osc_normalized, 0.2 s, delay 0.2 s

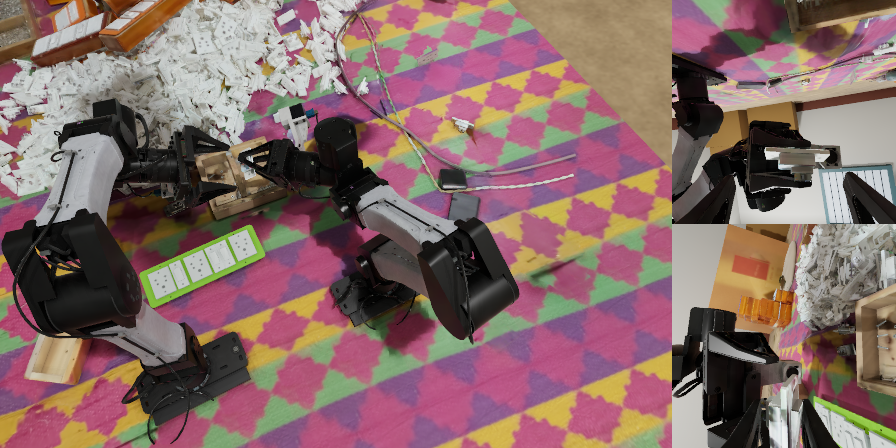R 264 -50 198, 63 77 -14, 9 -25 -96, 30. L 263 -7 204, -15 -88 -45, 96 -24 13, 80. Camera -197 4 864, 38 -19 -91, -45 -90 1

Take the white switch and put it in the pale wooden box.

[0.000, 0.000, 0.000, 0.000, 0.000, 0.000, 0.69, -0.011, -0.043, -0.024, 0.003, 0.012, 0.004, -0.69]
